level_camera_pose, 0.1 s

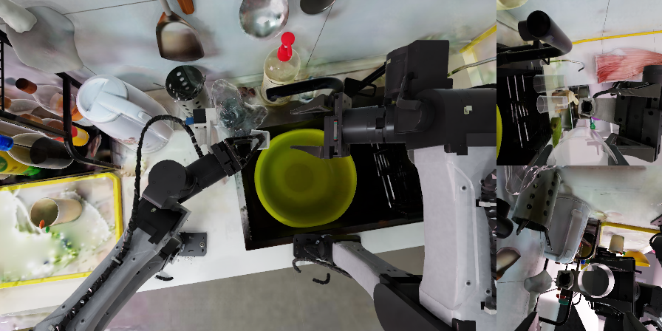R 86 407 122, -81 57 12, 1 22 -98, 62. L 11 439 108, 85 7 53, 13 -99 -8, 40. Camera 873, -2 99 13, 100 2 0
R521602281419557512501522402062 L503610277585507553513401492040

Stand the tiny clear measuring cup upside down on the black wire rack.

R521601277417555507501515401062 L503610277585507553513401492000
